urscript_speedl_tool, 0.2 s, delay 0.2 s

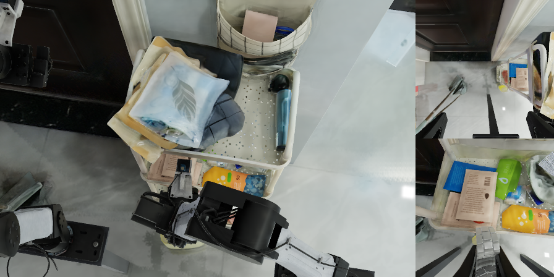R -58 1172 268, 3 76 65, 100 3 -8, 23. L -329 768 404, 6 89 45, 99 1 -15, 94. Camera 1299, 0 95 32, 100 0 0

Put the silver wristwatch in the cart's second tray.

speedl(in_tool([0.037, -0.042, 0.068, 0.04, -0.05, 0.03]), a=5) # right
rq_move(204) # right
speedl(in_tool([0.000, 0.000, 0.000, 0.00, 0.00, 0.00]), a=5) # left
rq_move(0) # left
